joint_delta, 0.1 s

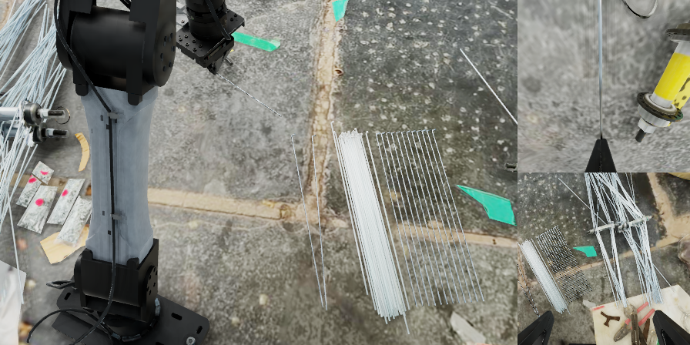R joints -12 76 97 -83 -7 -11, 274 -251 310, 47 2 -88, 2 -100 -2, 95. L joints 13 125 98 -63 0 -63, 405 309 40, 0 -1 -100, 97 -25 0, 1. Camera -79 -3 694, 44 21 -87, 43 -90 0

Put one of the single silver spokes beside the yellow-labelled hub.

L507509477532501471499
